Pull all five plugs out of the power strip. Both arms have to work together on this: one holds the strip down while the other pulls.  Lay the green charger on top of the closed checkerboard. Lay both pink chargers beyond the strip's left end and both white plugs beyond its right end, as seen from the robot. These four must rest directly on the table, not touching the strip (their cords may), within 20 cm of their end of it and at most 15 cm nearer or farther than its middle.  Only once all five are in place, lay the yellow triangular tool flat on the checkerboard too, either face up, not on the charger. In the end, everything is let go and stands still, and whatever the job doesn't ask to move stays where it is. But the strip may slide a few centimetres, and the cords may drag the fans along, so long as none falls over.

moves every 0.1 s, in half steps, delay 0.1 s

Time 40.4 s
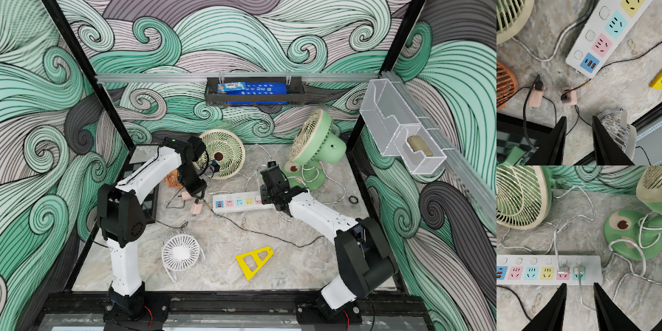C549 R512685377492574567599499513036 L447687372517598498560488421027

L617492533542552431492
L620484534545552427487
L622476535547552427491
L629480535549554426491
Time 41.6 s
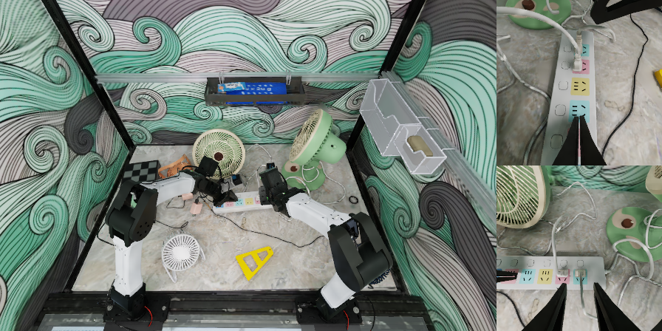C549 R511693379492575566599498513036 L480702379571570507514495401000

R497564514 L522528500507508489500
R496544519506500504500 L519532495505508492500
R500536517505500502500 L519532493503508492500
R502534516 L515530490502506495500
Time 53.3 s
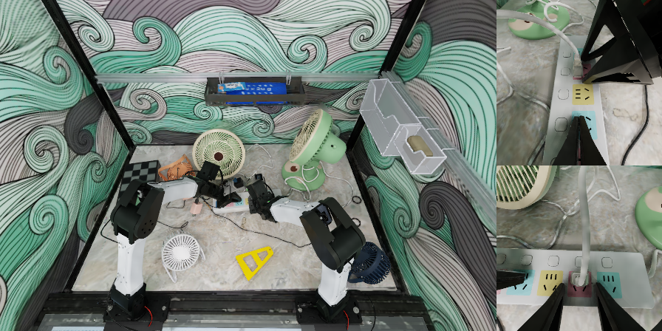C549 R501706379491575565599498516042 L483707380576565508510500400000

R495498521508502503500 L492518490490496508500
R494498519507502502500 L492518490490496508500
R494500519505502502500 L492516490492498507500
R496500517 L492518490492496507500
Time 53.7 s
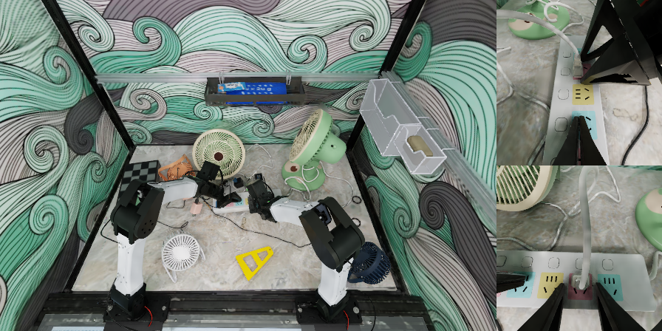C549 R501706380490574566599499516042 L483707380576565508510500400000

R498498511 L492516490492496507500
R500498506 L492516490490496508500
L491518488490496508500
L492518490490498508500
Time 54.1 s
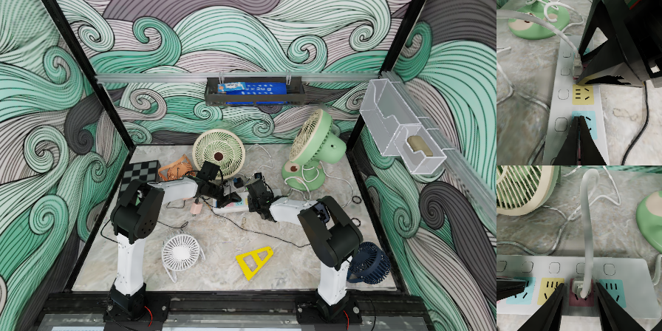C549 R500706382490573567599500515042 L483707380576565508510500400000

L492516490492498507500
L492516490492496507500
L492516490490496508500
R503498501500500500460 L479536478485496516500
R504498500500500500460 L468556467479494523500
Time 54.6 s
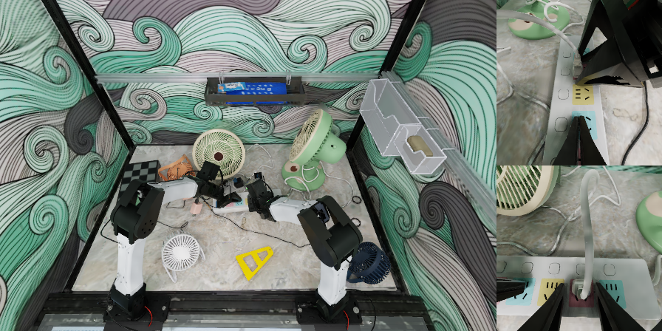C549 R501706382491574567599499515025 L483707380576565507510500400000

R500498500501500502476 L447592445469492535500
R500498500501500502476 L425626421456490549500
R495476510508500505476 L404660400445488564500
R491452521516502509490 L384690381437486575500
R485422534527502515490 L374706372430484580500
R480390548538504522490 L365720363426484586500
R472360562549506526490 L367708364428484585500
R467328577560506533490 L367706364429484585500
R470312573556506530490 L367706364429484585500
R473294570551506528490 L367706364429484585500
R483294551533504520490 L378688377435486578500
R495298532519502510490 L389668388441488570500
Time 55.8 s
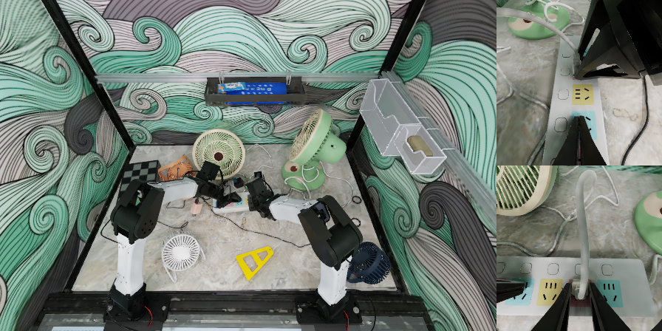C549 R501701383492574567599498515025 L483707380576565508510500400000

R502330516509500507490 L412634409451490557500
R519424476484496491490 L435598431462492542500
R522506462475496484490 L456570451473494530500
R514526465478496487490 L477542472481496518500
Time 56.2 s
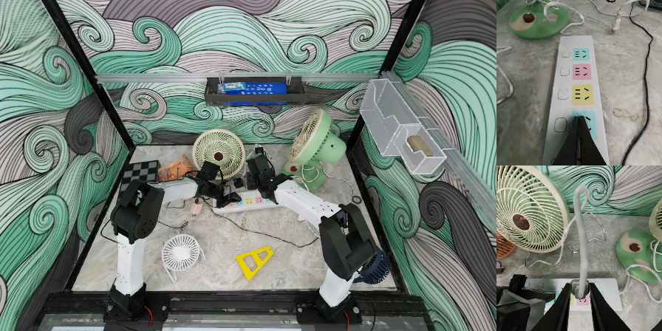C549 R501678387490570571599500513025 L483707380576565508510500400000

R503514480488496496490 L485528482487496511500
R496500491 L494514489490498508500
R492494497 L494516489490498508500
R489490500 L491516488490498508500
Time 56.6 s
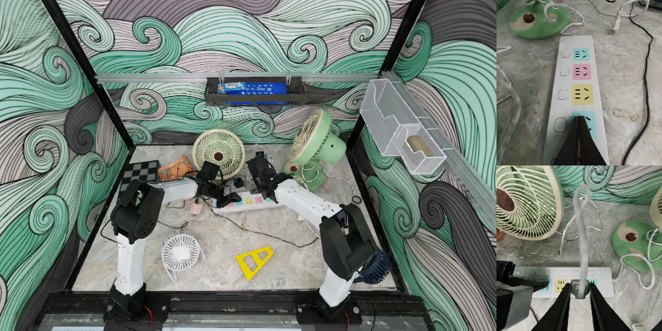C549 R503681384493574567599497514025 L483707380576565508510501400000

R490490502502496506490 L492516490490496508500
R493490503 L492518490490496508500
R494490502 L492516490490496508500
R497490503 L492516490490498508500
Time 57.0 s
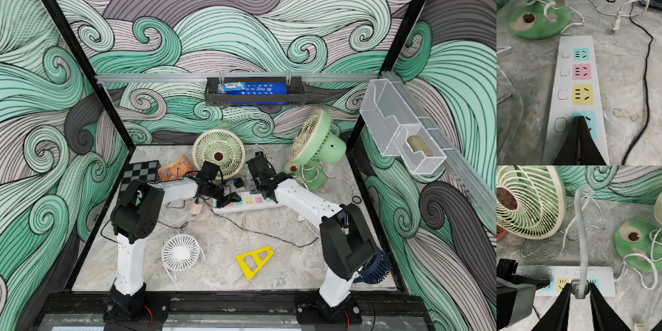C549 R502681384491575566599499515025 L483707380576565508510501400000

R497490503 L492516490490498508500
R500490504 L492518490490498508500
R500490504 L492518490490496508500
R499492503 L492516490490496508500
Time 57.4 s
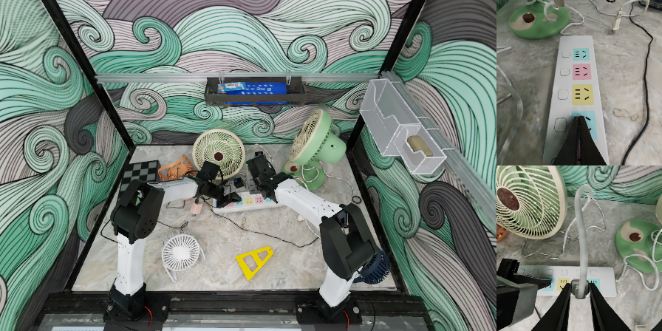C549 R501680385490574566599499516025 L483707380576565508510500400000

R500494500 L492516490492498507500
R500494500 L492516490492498507500
R500496500 L492516490492498507500
R502496499 L492516490492498507500
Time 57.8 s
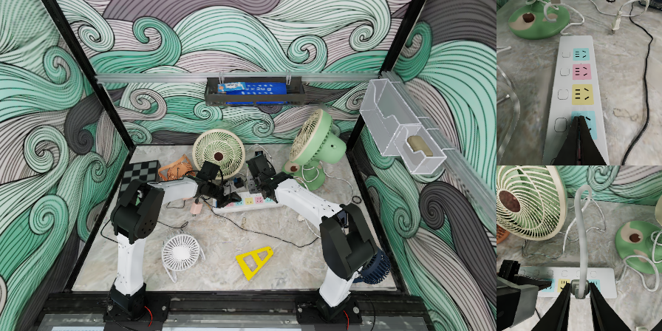C549 R501680385490574567599500516025 L483707380576565508510500400000

R502496499 L492516490492496507500
R502496499 L492516490490496508500
L492516490492498507500
L492516490492498507500
L492516490492498507500
L492516490492498507500
L492516490492496507500
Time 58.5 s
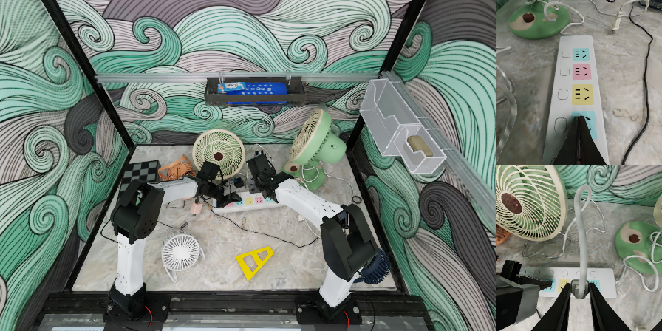C549 R501679385490573567599500516025 L483707380576565508510500400000

L492516490492496507500
R523506493 L492516490492498507500
R547510489 L492516490492498507500
R588518477 L492516490492498507500
R614530467 L492516490492498507500
R627538462 L492516490492496507500
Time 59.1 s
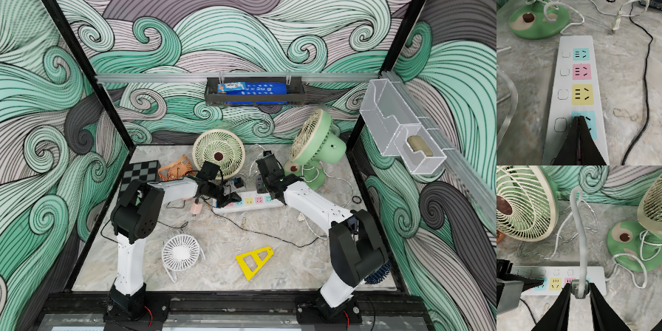C549 R514679383491573568599500513025 L483707380576565508510500400000

R625538463497494499490 L492516490492496507500
R619538465499490498490 L492516490492498507500
R616538467500488500490 L492516490492498507500
R615538469502486499490 L492516490492498507500
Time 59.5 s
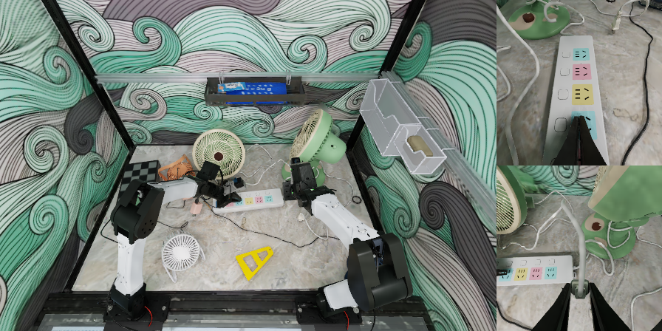C549 R538683377494573568600500509025 L483707380576565508510500400000

R615538469503486501490 L492516490492498507500
R613538470504484500490 L492516490492496507500
R612538473504484500490 L492516490492496507500
R610536473507484502490 L493494494495498504500
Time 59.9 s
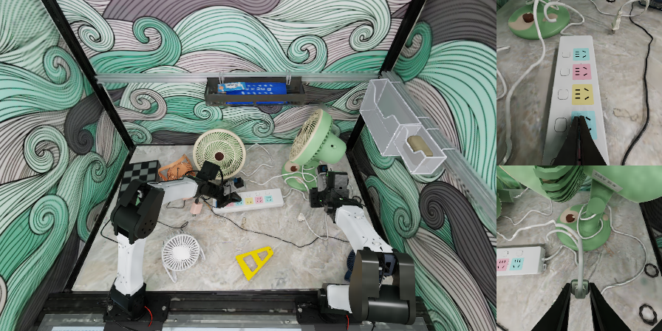C549 R561687372493572570600501509025 L483707380576565508510500400000

R609534476507484502490 L497472499500500500500
R585536481505484502490 L492424497
R560540484501484502490 L485378495
R500536500496484501490 L492346469
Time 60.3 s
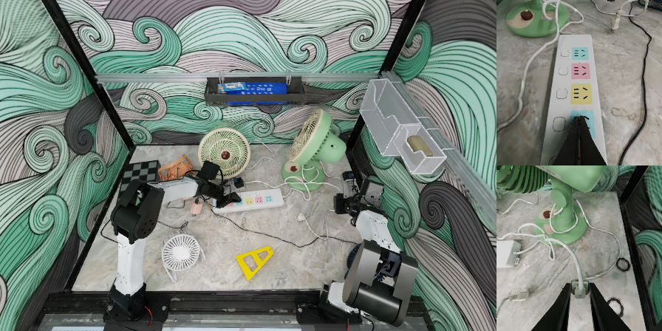C549 R579690369492569572599500510025 L482706378573568504510495401000

R456530514494484500490 L505316447511500494500
R411530532487486501490 L528330417517500489500
R386538539481488501490 L540368391518498487500
R375546543477492500490 L542418375511494489514
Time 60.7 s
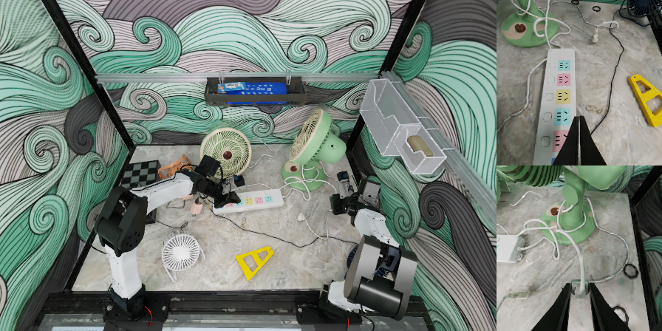C549 R568691372485570570598499522025 L484690363572570501506495400000

R378546544474498499490 L547438386513490489506
R399564538477504500490 L549440409516480492513
R415584530480508499490 L550434423517470494508
R452590514483510500490 L547436448516462496524
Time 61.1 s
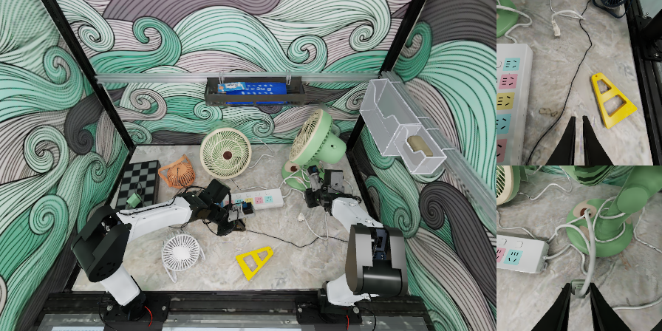C549 R548697380482576563596499529025 L489694337565576498506492401015

R475582507487510501490 L540442470515456499517
R492568501492510501490 L531450491511450500525
R495566493494506502490 L525456497509450501517
R493558488492504501490 L519458499508450503526
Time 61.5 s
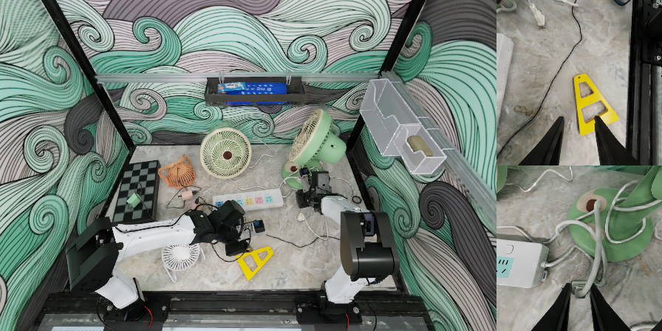C549 R546704383485577563597498524025 L493697326555583508521495402047

R492550484490502502490 L521460499506452504517
R492538486490500502518 L524460502504454505525
R492538484490500502518 L526462507503454503517
R491540482488500502516 L523460510504458499516
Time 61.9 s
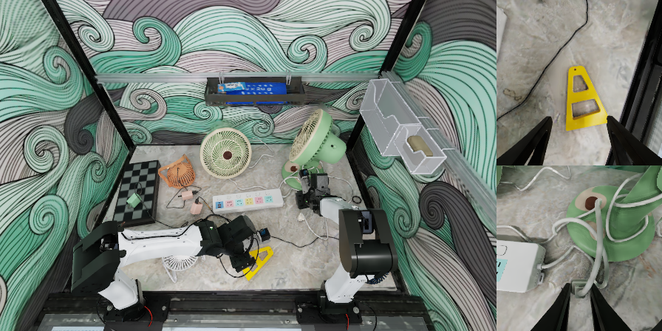C549 R546705383486576563597498524041 L493700321541590515536499407080

R493542481488500502500 L522458513505464496508
R492538479488500502500 L522450519505472490505
R495528482490500502500 L524444525507480485500
R497512493 L525442527507486480500
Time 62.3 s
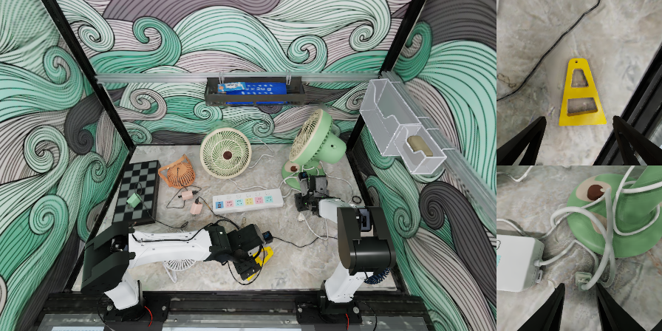C549 R545709381485579560597500524042 L492702319532593518546502411088

R499504498 L529440525507490478500
L533440524509492477500
L533440524509492477500
L529444521507494478500
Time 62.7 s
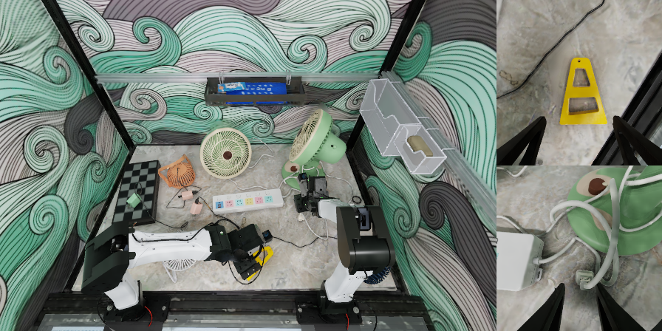C549 R545710381485579560597500524042 L493701320533592520548502412088

L523452517506494481500
L517464511505498485500
L512476508503498490500
L505492507
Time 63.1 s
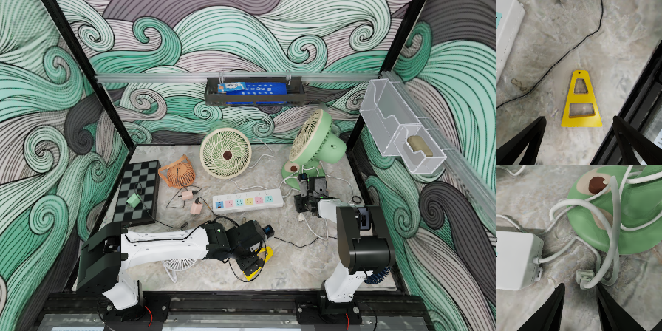C549 R545710380485579559597501524042 L496695321540589522549500413088

L500500504
L499502503
hold
hold
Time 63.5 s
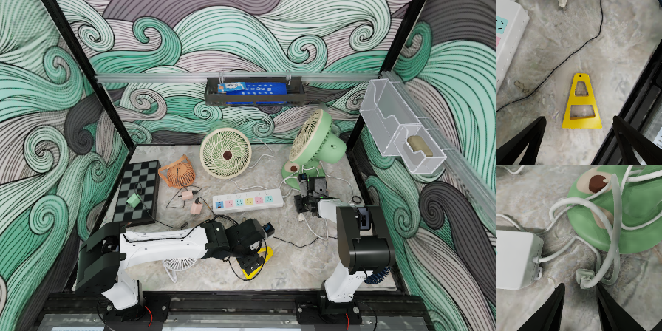C549 R545710380485579559597501524042 L496695322540589523550500413088

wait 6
R501476497 L504524500
R502454495 L511546502
R505412485502502499500 L519574504501498502500
R507372480506504500500 L519604504
R517358459511512500500 L509600501498498505500
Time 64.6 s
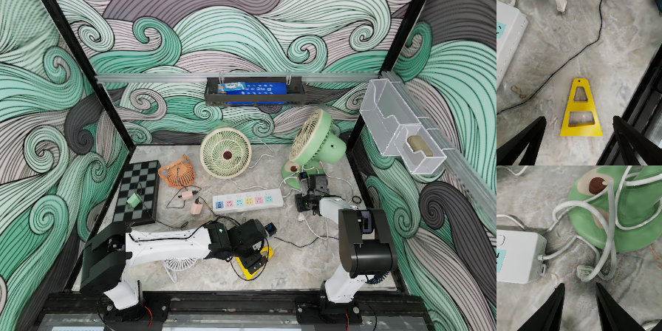C549 R545702379485580559597501524042 L500700323541588524550500414088

R525368437511520500500 L506580500
R536400409507532502500 L506554498
R541420399505540502500 L506544498
R540450408503538501500 L499550496
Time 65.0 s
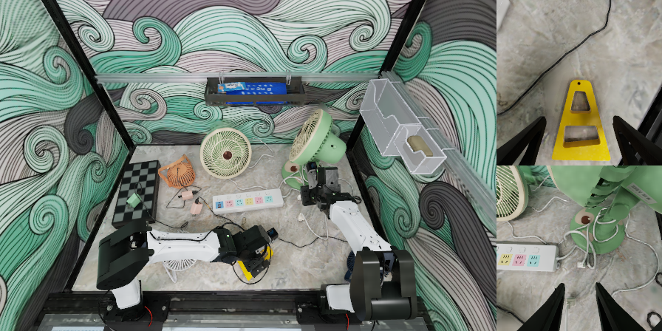C549 R548679371491572569599500514042 L502708324542588524551499414088

R537474422498534501500 L493556494498498505500
R526500450494524500500 L491550493498498507500
R516514468494514500500 L488542492498500507500
R509518479494508500500 L488532492498500507500
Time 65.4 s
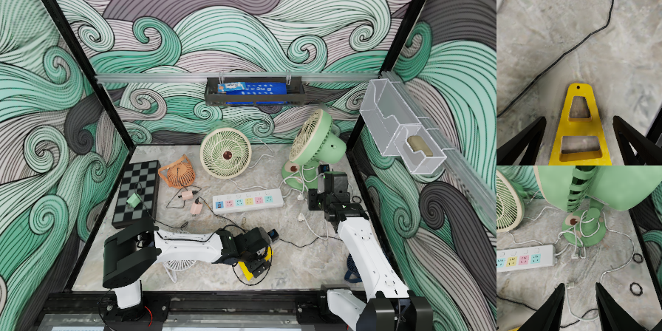C549 R551674363499571570600500502042 L502711324542587524551499414088

R507514485496506500500 L488530492498500507500
R507506489 L486532490498500507500
R507504491 L486532490498500507500
R505502492 L486528492498500507500
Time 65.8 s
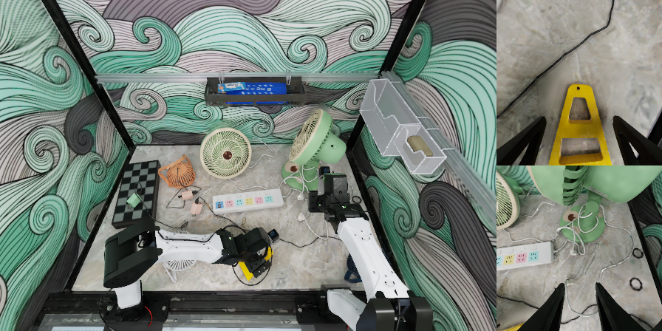C549 R552675362500573569600500500042 L502712324542588524551499414088

R502500495 L490518495
L497506499
hold
hold
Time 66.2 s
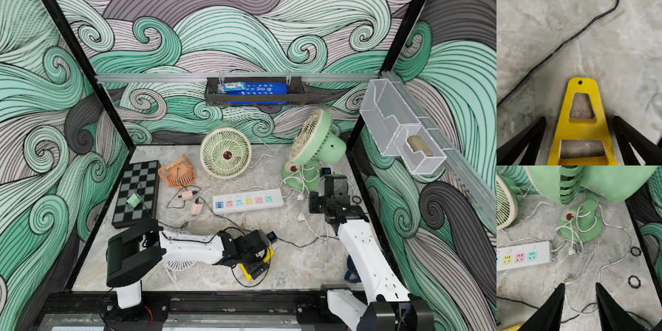C549 R552675361501572569600500499042 L501715324540589524552500414088

hold
L499500498498500501460
L499500498500500500460
L499500498500500500460
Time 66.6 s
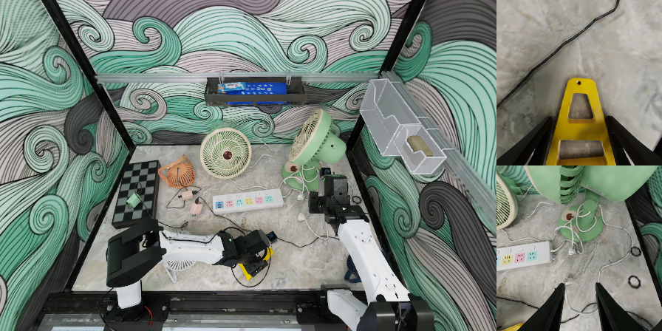C549 R552675361501572569600500499042 L501715324540589524552500414068

L499500498498500501460
L499500498498500501460
L499500498498500501460
L499478498
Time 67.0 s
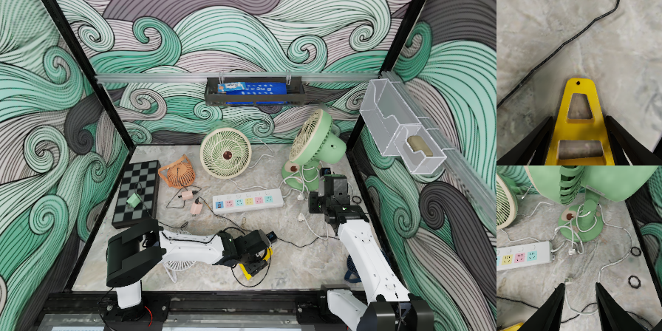C549 R552675361501572569600500499042 L501715324540589524552500414068

L499454498
L499422498
L502390499
L507378502
L507384502502500493490
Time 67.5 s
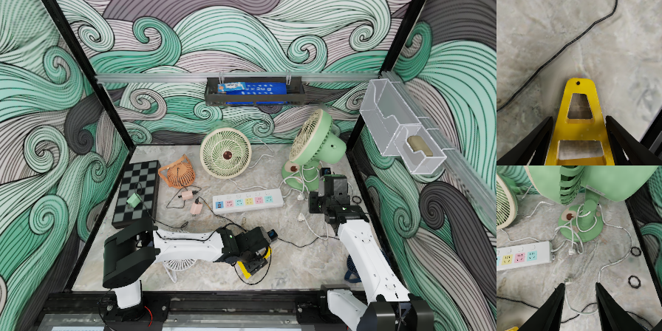C549 R552675361501572569600500499042 L501706324538590523552500415068

L499424498
L492458497
L492472497
L499470498
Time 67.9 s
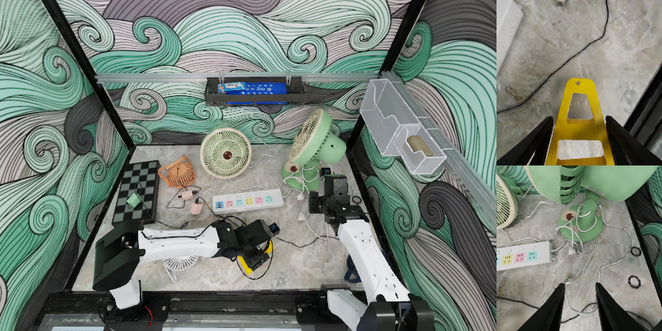C549 R552675361501572569600500499042 L500700324537590523552500415068

L504468500
L507466502502502493490
L507466502503502492490
L510470503503502492490
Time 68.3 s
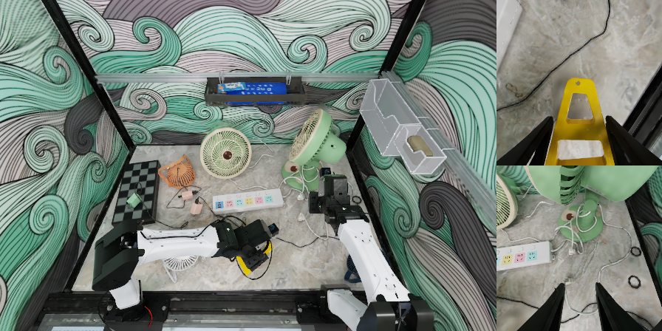C549 R552675361501572569600500499042 L500698324537590523552500415068

L507482502
L504496500
L500506500
L499506498
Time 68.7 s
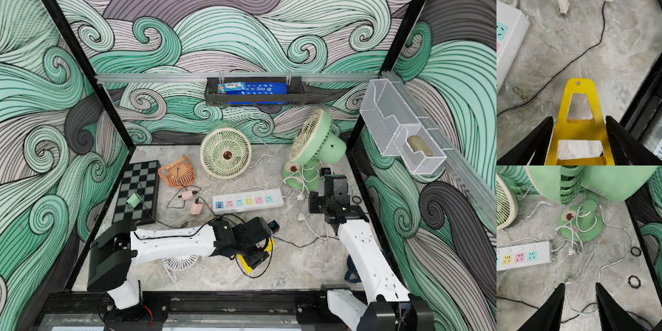C549 R552675361501572569600500499042 L501695324540589524552500414068

L499506498
L499506498
L499506498
L499506498
L499506498
L500506500
L500506500
L481486512
L464464524
L433430545
L411396564
L392382575501496497490
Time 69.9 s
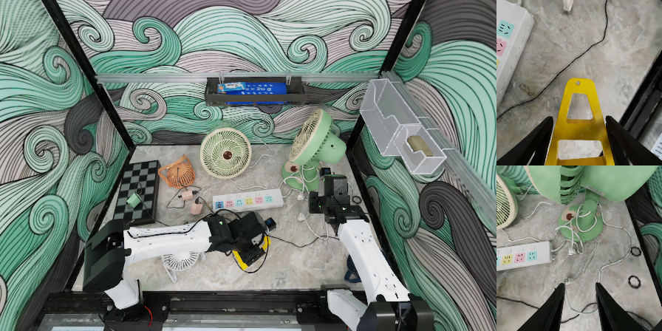C549 R552675361501572569600500499042 L494689329539589523552500415068

L387384573502494499490
L375412571499490503490
L368438569496486506490
L361464572494478507490
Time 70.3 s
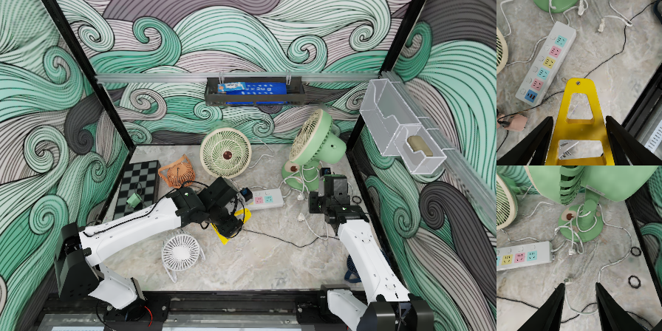C549 R552675361501572569600500499042 L476672344539587529560500420068

L361478574495472504490
L364488575496466501490
L367494578497464499490
L367500578499462498490
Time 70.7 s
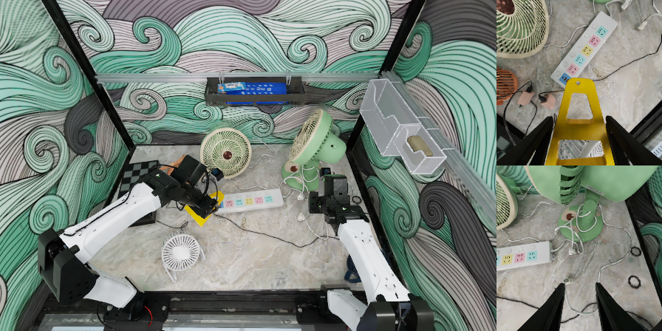C549 R552675361501572569600500499042 L453671359530589535575500434068

L366504581499460498490
L369506582499458498490
L373508587499458498490
L376510596499458498490
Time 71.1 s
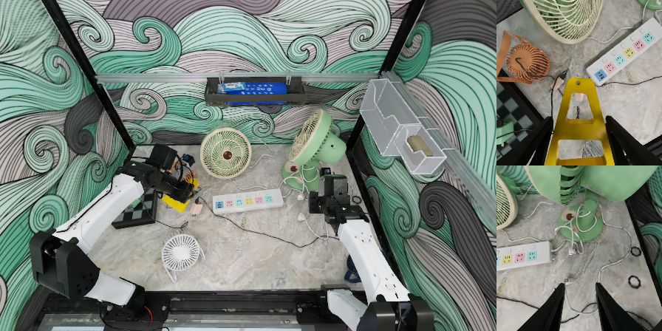C549 R552675361501572569600500499042 L430672372520589540589500455068

L376506601501456497490
L372504602504456499490
L370502603506454498490
L366502602506452498490
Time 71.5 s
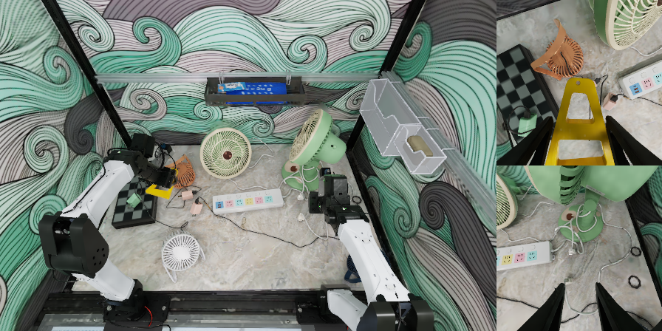C549 R552675361501572569600500499042 L409673387511590543597500476068

L364504603504450499490
L360512600504450499490
L361522596502450499490
L370556581499456498490
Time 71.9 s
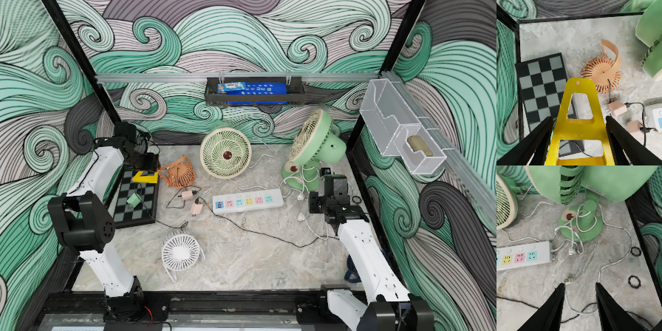C549 R552675361501572569600500499042 L388674404501588547600500499068

L380582573497462499490
L405616555497474499490
L422628549500484500490
L446606538504490500490
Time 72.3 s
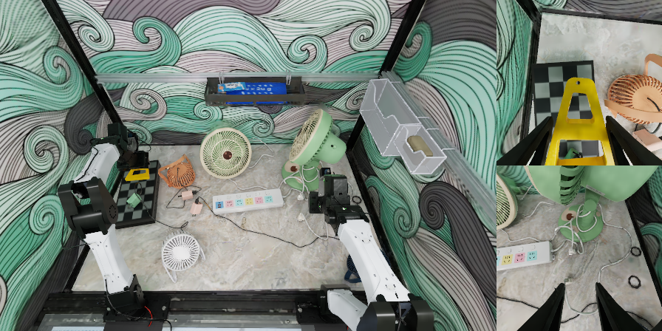C549 R552675361501572569600500499042 L373690413495590543599499513068

L461584528505494502490
L474562521507494502490
L480550516507496502490
L483538511
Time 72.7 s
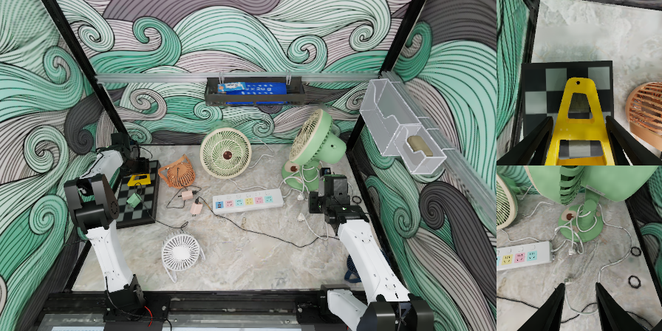C549 R552675361501572569600500499042 L370700416494589545599499514068

L483530506
L484526502500496500518
L485524499498496501518
L486526497497496499516
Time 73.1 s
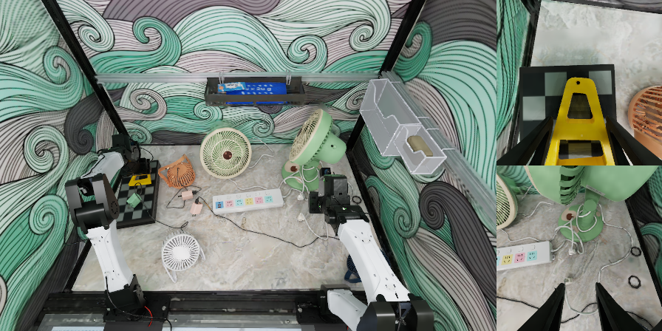C549 R552675361501572569600500499042 L370700417493588547599500514083

L485526495
L487526494
L492520495
L499512496
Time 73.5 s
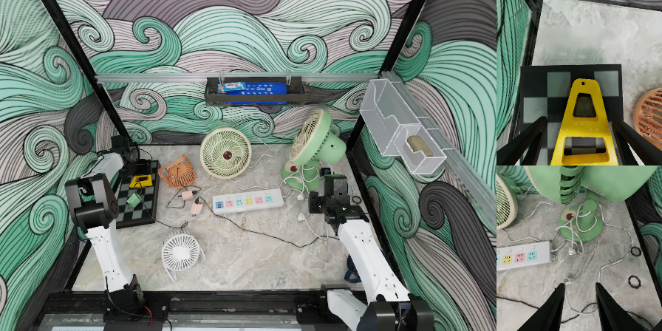C549 R552675361501572569600500499042 L368703416493589545599500516084

hold
hold
L503496501
L503496501
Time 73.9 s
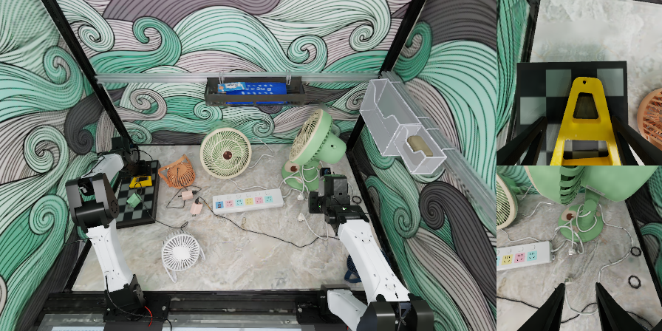C549 R552675361501572569600500499042 L368704416493589545599500516084

L503496501
L502496499
L502496499
L502496499
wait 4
L500470500
L500442500
L506398481
L510360464
L519344431
L523336410
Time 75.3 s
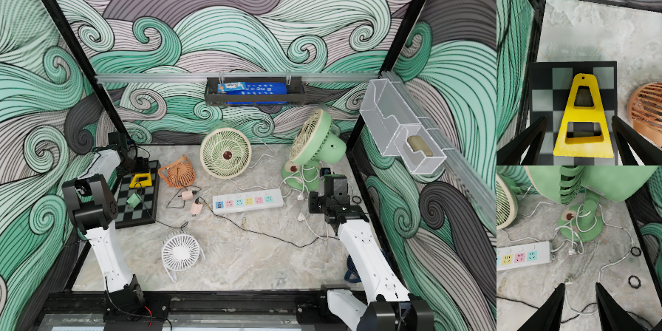C549 R552675361501572569600500499042 L369692412494590544599499516084

L523362414
L521406419
L514462446493500498500
L510498464489500498500
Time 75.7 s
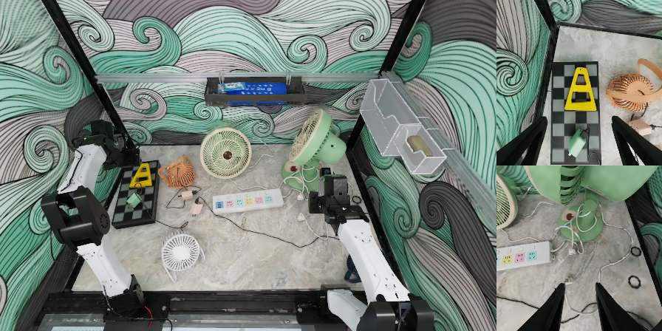C549 R552675361501572569600500499042 L371671403492587549599500516084

L505506479490500497500
L503500486
L503498490
L502498493
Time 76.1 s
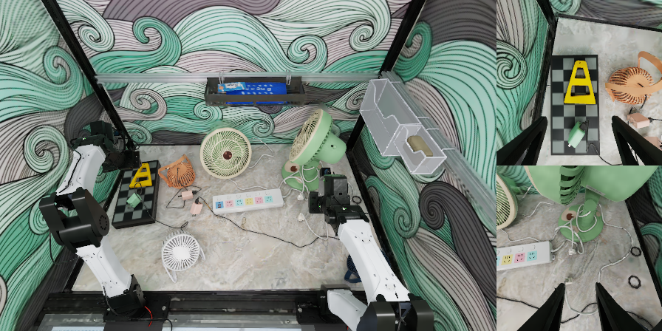C549 R552675361501572569600500499042 L372673400493589545599500516084

L500496496
L501494497
L499494498
L498492501
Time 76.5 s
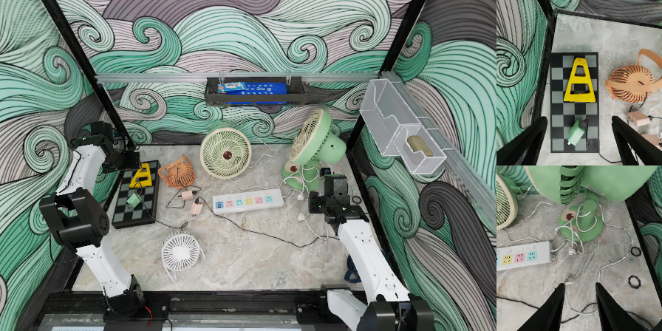C549 R552675361501572569600500499042 L372673400493590544599499516084

L499492503
L499492503
L499492503
L499492503
L499492503
L499492503
L499494503
L500496500
